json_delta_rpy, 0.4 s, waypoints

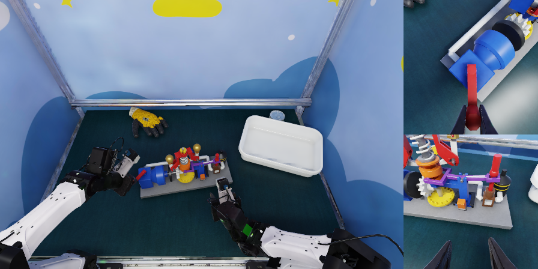R 243 -121 94, 87 28 -41, 30 -95 -1, 43. L 288 195 118, 46 -34 -82, -59 -81 1, 16. Camera -125 -58 883, 64 -1 -77, -1 -100 0

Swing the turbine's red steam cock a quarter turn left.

{"right": {"position": {"x": 0.1, "y": 0.1, "z": 0.2}, "rotation": {"roll": 0.0, "pitch": -0.1, "yaw": -0.1}, "grip": 0.45}, "left": {"position": {"x": 12.8, "y": 11.5, "z": 0.0}, "rotation": {"roll": 0.2, "pitch": -0.1, "yaw": -21.1}, "grip": 0.00}}
